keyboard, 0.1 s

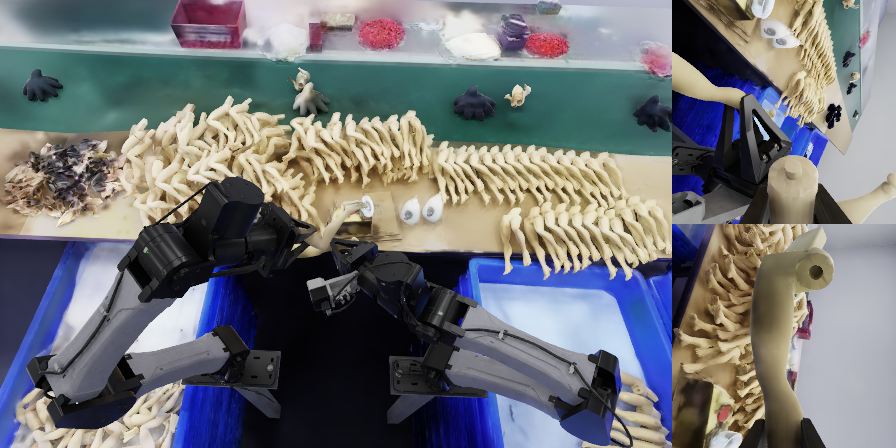R 4 702 374, -63 28 72, -13 -96 27, 20. L -46 596 342, 66 60 45, 41 -79 46, 23. Camera 951, 1 85 52, 100 -1 0

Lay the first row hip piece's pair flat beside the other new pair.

R> d1 s1 k1 x20 L> a2 f11 w1 k1 j1 x23
